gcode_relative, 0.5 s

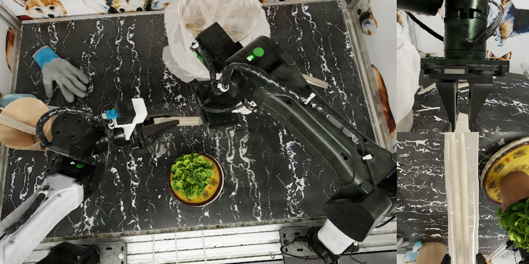R 308 -18 183, -10 38 -92, -98 -21 2, 20. L 296 48 240, 22 -98 -2, -97 -22 3, 19. Camera 136 0 746, 24 -1 -97, -7 -100 -1

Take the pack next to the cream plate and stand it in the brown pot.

T1 G91 G1 X0.1 Y-0.1 Z0.0 A0.0 B0.0 C0.5 S55.4
T2 G91 G1 X-0.7 Y-0.1 Z-0.4 A0.0 B0.0 C-0.2 S0.0
